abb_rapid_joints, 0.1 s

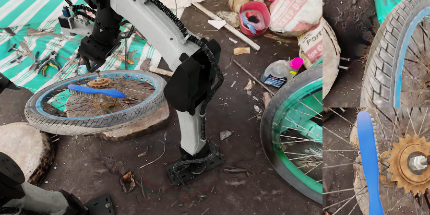R joints 22 103 123 -92 -20 -21, 313 -13 299, 15 42 -89, 73 -65 -19, 59. L joints 19 92 100 -81 18 -12, 331 256 255, 35 -20 -91, 40 -85 35, 84. Camera -135 -16 694, 50 -22 -84, -41 -91 -1
T_ROB_R: MoveAbsJ [22.2,102.7,123.2,-92.0,-19.6,-20.8], vmax, fine, tool0;
T_ROB_R: g_MoveTo 59.5;
T_ROB_L: MoveAbsJ [18.5,92.2,99.7,-81.1,18.0,-11.9], vmax, fine, tool0;
T_ROB_L: g_MoveTo 84.3;

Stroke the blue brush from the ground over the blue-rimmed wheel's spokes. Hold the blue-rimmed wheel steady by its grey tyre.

T_ROB_R: MoveAbsJ [22.4,102.9,123.8,-92.4,-20.0,-21.2], vmax, fine, tool0;
T_ROB_R: g_MoveTo 60.1;
T_ROB_L: MoveAbsJ [17.9,95.1,99.7,-81.5,19.7,-11.4], vmax, fine, tool0;
T_ROB_L: g_MoveTo 85.1;
